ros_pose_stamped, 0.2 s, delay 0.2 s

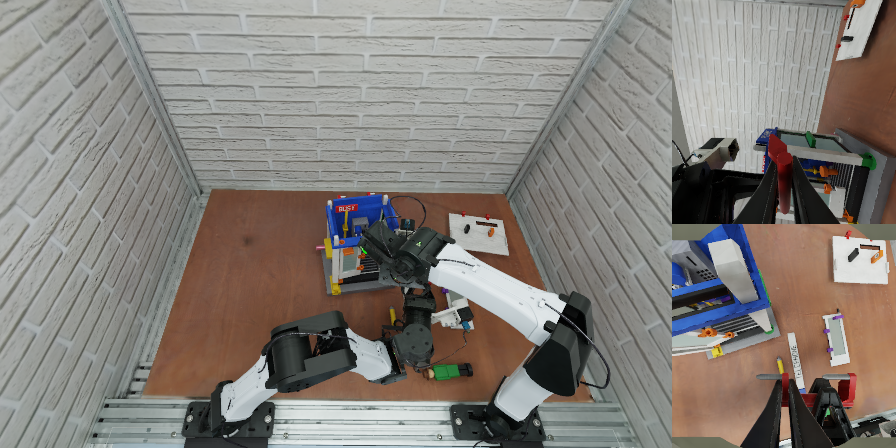R 284 -94 202, 45 -17 -88, -18 -98 10, 5. L 270 -135 192, 98 -17 8, 6 -10 -99, 11. Camera -121 68 897, 62 0 -78, 1 -100 1
right_pose: {position: {x: 0.2844, y: -0.0939, z: 0.2020}, orientation: {x: 0.966, y: -0.076, z: 0.238, w: 0.069}}
right_gripper: {position: 0.0052}
left_pose: {position: {x: 0.2698, y: -0.1349, z: 0.1923}, orientation: {x: -0.460, y: 0.497, z: -0.583, w: 0.448}}
left_gripper: {position: 0.0106}

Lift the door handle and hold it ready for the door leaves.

right_pose: {position: {x: 0.2804, y: -0.0933, z: 0.2090}, orientation: {x: 0.966, y: -0.076, z: 0.238, w: 0.069}}
right_gripper: {position: 0.0263}
left_pose: {position: {x: 0.2698, y: -0.1342, z: 0.1927}, orientation: {x: -0.460, y: 0.498, z: -0.583, w: 0.448}}
left_gripper: {position: 0.0000}
